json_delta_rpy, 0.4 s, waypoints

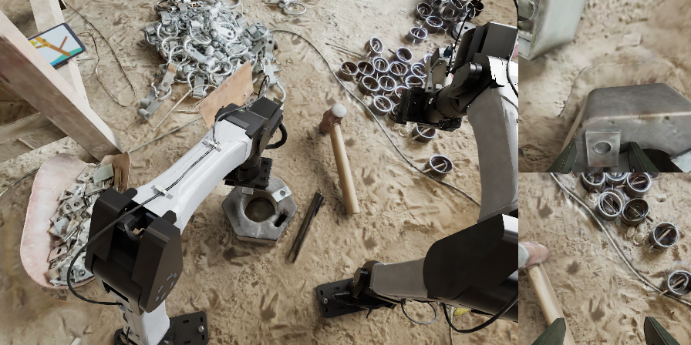R 330 -398 191, 42 -17 -89, -37 -93 0, 63. L 290 -20 67, -1 0 -100, -35 -94 0, 45. Camera 45 4 682, 40 -8 -91, -19 -98 0

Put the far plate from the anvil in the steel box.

{"right": {"position": {"x": 0.2, "y": 0.0, "z": -0.2}, "rotation": {"roll": 0.0, "pitch": 0.0, "yaw": -0.1}, "grip": 0.70}, "left": {"position": {"x": -0.8, "y": 0.0, "z": -1.2}, "rotation": {"roll": 0.0, "pitch": 0.5, "yaw": -0.1}, "grip": 0.23}}
